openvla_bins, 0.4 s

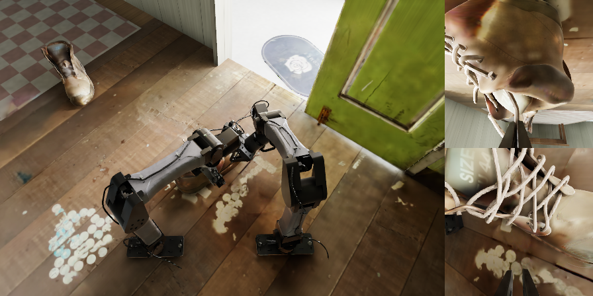R 40 37 967, -62 50 61, 36 -50 78, 12. L -97 38 905, -35 6 94, -71 64 -31, 4. Camera 1008, -3 -51 -86

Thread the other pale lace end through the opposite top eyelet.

128 128 128 128 128 128 33 129 129 128 128 129 128 0
